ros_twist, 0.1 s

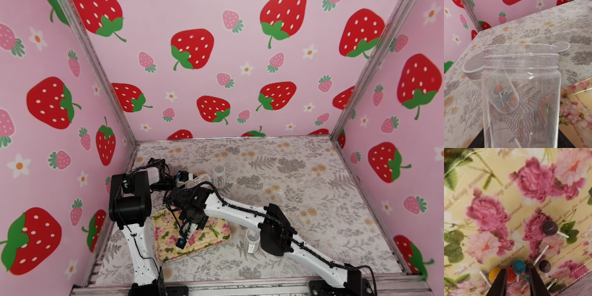R 248 205 36, 12 21 -97, 37 90 24, 24. L 397 186 91, 12 -95 -28, -96 -3 -29, 54. Camera -104 77 866, 68 0 -74, -3 -100 -2

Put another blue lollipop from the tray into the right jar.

right_twist: {linear: {x: 0.003, y: 0.006, z: -0.023}, angular: {x: 0.00, y: 0.00, z: 0.00}}
right_gripper: {position: 0.023}
left_twist: {linear: {x: 0.000, y: 0.000, z: 0.000}, angular: {x: 0.00, y: 0.00, z: 0.00}}
left_gripper: {position: 0.014}
